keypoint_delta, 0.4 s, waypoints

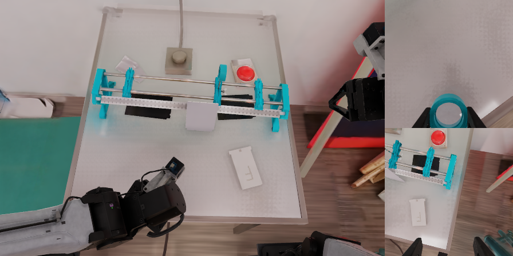R 306 425 264, -17 89 42, 98 10 19, 55. L -42 663 137, 26 87 41, 80 5 -60, 39. Camera 701, 4 90 43, 100 -5 0

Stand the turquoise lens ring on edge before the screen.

R483539499454476463407491499 L533484496508462563531444553
